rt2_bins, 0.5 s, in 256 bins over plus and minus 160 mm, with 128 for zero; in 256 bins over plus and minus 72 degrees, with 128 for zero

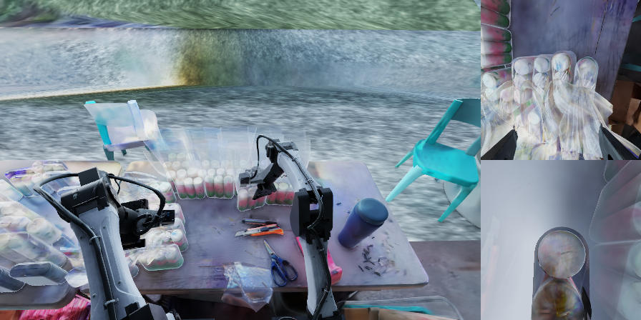R 452 -43 101, -9 52 -85, 96 27 6, 42. L 236 278 252, 29 -16 -94, -96 -11 -27, 74. Camera -59 35 844, 68 -3 -73, -3 -100 2

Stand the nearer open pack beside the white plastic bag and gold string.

0 113 188 150 127 132 120 255 128 128 128 128 128 128 47
